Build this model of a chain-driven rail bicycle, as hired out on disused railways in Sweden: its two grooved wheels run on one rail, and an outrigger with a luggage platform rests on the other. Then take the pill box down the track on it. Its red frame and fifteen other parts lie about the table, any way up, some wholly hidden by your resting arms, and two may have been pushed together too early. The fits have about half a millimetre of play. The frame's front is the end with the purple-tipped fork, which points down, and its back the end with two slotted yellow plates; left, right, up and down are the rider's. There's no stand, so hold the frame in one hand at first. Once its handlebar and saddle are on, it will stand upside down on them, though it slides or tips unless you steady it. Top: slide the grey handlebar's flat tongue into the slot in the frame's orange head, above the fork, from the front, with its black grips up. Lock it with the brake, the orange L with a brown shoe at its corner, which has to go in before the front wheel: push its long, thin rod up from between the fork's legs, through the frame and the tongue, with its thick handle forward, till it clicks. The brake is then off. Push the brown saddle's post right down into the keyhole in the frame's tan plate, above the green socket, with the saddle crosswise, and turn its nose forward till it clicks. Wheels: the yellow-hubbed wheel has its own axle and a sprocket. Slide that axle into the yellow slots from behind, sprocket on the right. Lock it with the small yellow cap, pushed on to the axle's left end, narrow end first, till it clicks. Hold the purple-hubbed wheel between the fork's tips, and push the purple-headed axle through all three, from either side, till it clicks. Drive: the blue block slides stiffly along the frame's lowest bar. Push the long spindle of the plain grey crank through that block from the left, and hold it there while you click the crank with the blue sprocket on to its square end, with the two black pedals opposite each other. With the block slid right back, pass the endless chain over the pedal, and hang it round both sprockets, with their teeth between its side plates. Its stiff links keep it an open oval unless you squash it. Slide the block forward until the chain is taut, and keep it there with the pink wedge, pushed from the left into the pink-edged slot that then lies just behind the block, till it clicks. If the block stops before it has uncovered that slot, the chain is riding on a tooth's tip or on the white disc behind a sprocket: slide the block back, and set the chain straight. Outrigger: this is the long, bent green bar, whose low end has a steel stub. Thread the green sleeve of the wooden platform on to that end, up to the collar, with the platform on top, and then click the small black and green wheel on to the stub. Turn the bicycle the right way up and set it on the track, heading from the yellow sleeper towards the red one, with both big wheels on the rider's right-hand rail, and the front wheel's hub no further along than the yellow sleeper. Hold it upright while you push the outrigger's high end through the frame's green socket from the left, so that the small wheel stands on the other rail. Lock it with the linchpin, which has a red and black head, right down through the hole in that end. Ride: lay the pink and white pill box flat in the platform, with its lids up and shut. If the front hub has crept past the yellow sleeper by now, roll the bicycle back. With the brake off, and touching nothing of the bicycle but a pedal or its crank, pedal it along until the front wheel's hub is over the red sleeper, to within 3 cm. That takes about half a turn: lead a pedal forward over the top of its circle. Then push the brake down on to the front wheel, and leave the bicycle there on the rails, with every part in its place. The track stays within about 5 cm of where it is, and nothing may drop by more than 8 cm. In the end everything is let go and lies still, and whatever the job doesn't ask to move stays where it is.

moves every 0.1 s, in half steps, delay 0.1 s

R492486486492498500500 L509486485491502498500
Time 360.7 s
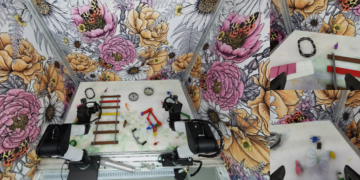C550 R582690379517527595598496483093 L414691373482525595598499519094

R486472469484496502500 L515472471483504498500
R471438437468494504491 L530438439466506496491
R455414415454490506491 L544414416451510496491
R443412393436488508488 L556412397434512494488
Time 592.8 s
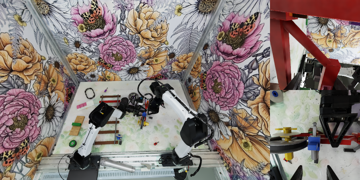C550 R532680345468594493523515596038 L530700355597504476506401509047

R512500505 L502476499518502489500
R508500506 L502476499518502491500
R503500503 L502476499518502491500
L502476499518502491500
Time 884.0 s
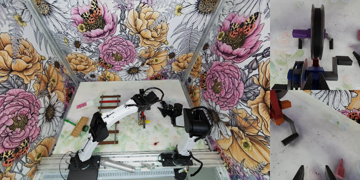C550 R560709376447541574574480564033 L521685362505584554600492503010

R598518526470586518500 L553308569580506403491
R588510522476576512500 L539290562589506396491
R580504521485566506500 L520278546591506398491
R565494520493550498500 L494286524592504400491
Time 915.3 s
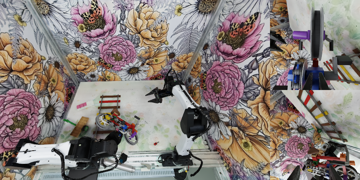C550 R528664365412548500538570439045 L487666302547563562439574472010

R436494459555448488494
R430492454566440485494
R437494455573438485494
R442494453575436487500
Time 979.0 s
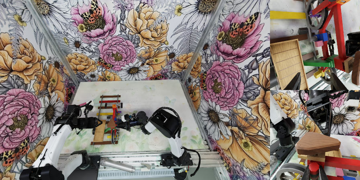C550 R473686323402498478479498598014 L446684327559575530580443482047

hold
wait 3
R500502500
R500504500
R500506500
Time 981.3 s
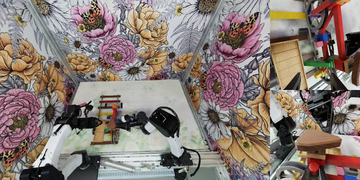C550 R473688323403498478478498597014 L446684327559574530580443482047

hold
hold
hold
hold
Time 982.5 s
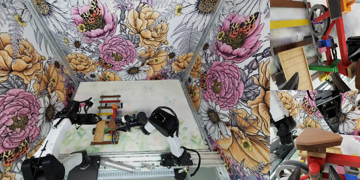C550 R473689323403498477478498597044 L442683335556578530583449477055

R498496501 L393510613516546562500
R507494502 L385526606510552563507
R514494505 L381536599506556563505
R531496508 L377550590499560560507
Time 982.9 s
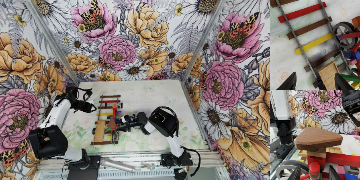C550 R473689323403498477477498597044 L426683356539588528586475456062

R547496513 L375558582497562559505
R556496508501506498500 L374570572490564556505
R554490500501510498500 L373576562487564555500
R545484490502518491500 L377582551482564550500
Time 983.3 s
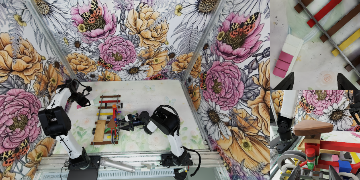C550 R479691325402500480480501598044 L407692374521596520574498433069

R538484488505528486500 L378586540479562547500
R531492492504530484500 L402572521479552539500
R525506500504530483500 L425558507479544530500
R513516503500522485500 L457530493485530521500
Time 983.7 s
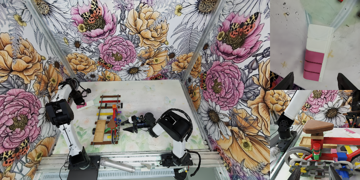C550 R486688323401505490490500600044 L390705384506599511553507416070

R507516504499514490500 L477512490489518513500
R503508505500510494500 L490504484489510507500
R504500501501506498500 L494504483491504504500
R504496499 L494504485491502504500
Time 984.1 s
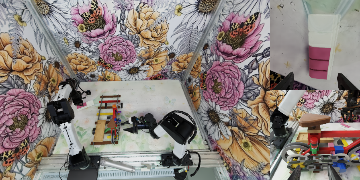C550 R487691324401511496496501600044 L387707384501600509545507411070

R503494497 L496508485490500503500
R501492498 L496508486492500502500
R501492498 L498508492
R499494498 L498506494
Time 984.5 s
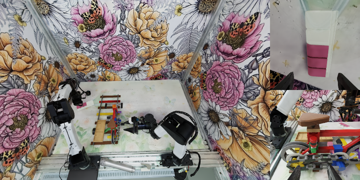C550 R487691324401511498498501600044 L386707383500600506544506410070

L499504498
hold
hold
hold
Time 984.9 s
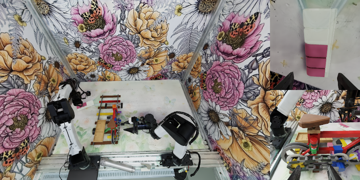C550 R487690323401511498498500600044 L386708382500600505544505410070

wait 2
L500508500
L501518498
L501532498499502498500
L502542493
L503540497
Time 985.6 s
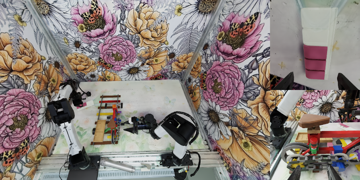C550 R487690323401511498498500600044 L386710382500600504544504410070

L503540497
L502534501
L502530501
L504530501
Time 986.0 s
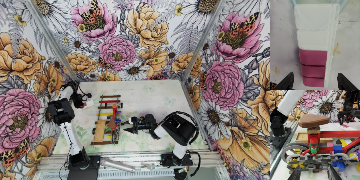C550 R487690323401511498498500600044 L386715382500600504543504410070

L504530499
L505530497
L505526497
L505520497
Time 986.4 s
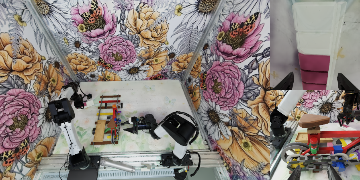C550 R487690323401511498498500600044 L386717382500600504543504410070

L505514497
L505512497499500498495
L505512495498500499495
L507512494
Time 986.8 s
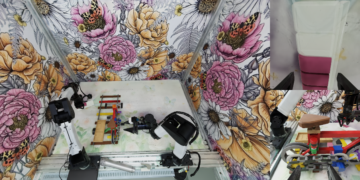C550 R487690323401511498498500600044 L386718382500600505543505410067

L505510495
L505506497
L504504499
hold
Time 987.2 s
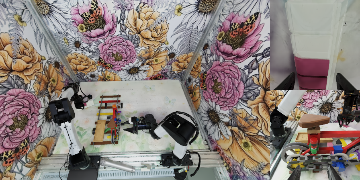C550 R487690323401511498498500600044 L386719381500600504543503410066

hold
hold
hold
hold
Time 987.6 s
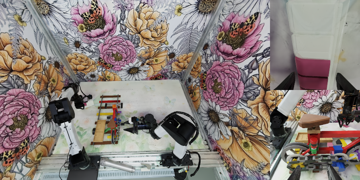C550 R487690323401511498498500600044 L386719382500600504543504410066

L500500500499500498460
L500500500499500498460
L502500501499500498460
L502500501500500500460
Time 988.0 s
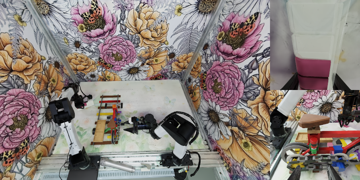C550 R487690323401511498498500600044 L386720382500600504543504410053

L502498501500500500460
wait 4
L500490500
L500478500
L505456497500498500490
L509432496502494499490
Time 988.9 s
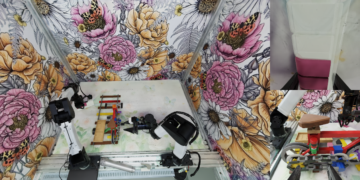C550 R487690323401511498498500600044 L386719381500600503543502410053

L534410479500480500490
L556392463500466500490
L585374439499450502490
L603362419499438504490
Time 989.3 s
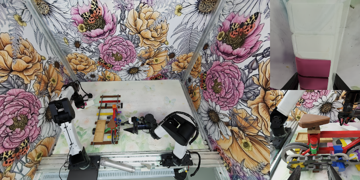C550 R487690323401511498498500600044 L391713378502600499552498415053

L602370399498428507490
L595384387496420509490
L585406373495416512490
L579418368495414514490
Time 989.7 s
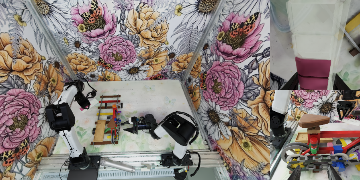C550 R487690323401511498498500600044 L409696364502600496575496434053

L583440367500412515490
L587454372504408515490
L586480376510410514490
L581496384516412512490
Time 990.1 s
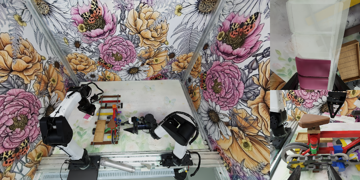C550 R487690323401511498498500600044 L426688343499600492594498466053

L567516394519428508490
L556526405522442505490
L540534422521458503490
L532538434521470501490
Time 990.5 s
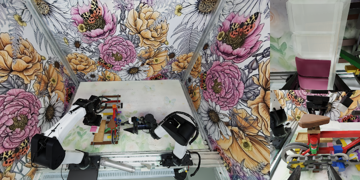C550 R487690323401511498498500600044 L439692322497600494600502493053

L520530458518478499490
L512522474518482499490
L503508495516486500490
L499502504515492500490
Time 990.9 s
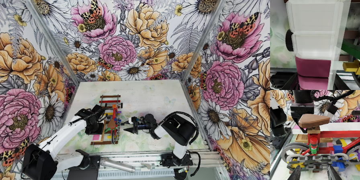C550 R487690323401511498498500600044 L443697313498600497600502502053

L496496509513494501490
L494498508511496501490
L493498506509498502490
L493498504509498502490
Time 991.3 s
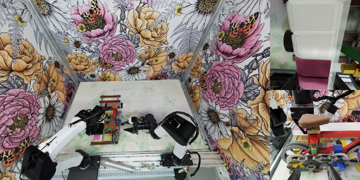C550 R487690323401511498498500600044 L443697313498600499600502505053

L493496504507498502490
L495498503507500502490
L497500503
hold
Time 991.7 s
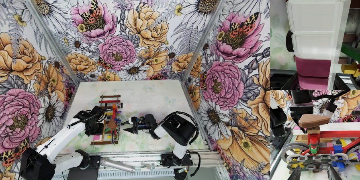C550 R487690323401511498498500600044 L442697313498600502600502505053

hold
hold
hold
hold
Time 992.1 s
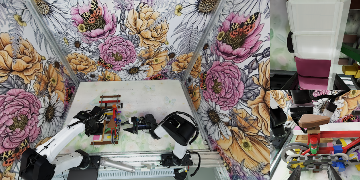C550 R487690323401511498498500600044 L442697314497600503600502505053

L498504501
L499510502
L497514505
L498516509
L499518511500502500490
L498518509
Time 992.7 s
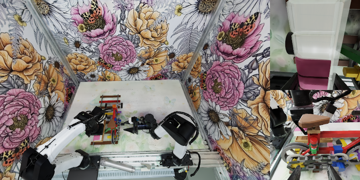C550 R487690323401511498498500600044 L442699314498600503600502505053

L496518509
L496516509499504498490
L496512509
L497508505
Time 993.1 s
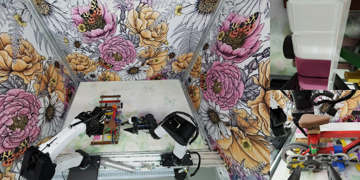C550 R487690323401511498498500600044 L442701315498600504600502505053

L501506504
L501504502
L500504500
L500504500
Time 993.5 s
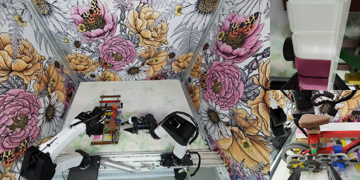C550 R487690323401511498498500600044 L442701315498600505600502504053

L500504500
hold
hold
hold
